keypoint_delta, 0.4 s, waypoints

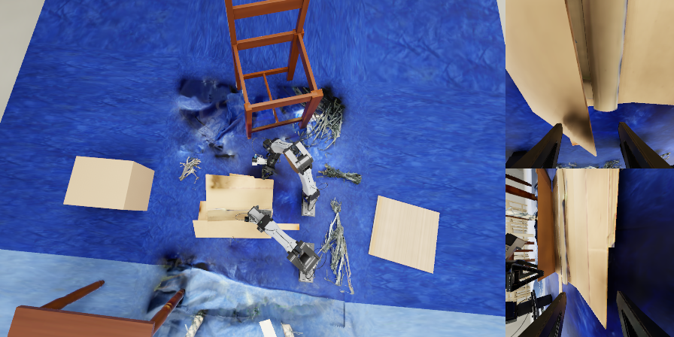R 71 1328 247, -42 59 -69, 3 77 64, 60. L 77 1316 -18, 8 99 10, 6 -10 99, 68. Camera 1403, 0 98 21, 100 0 0

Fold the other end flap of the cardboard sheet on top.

R500500500500496497500503503 L493489493484490519490505530
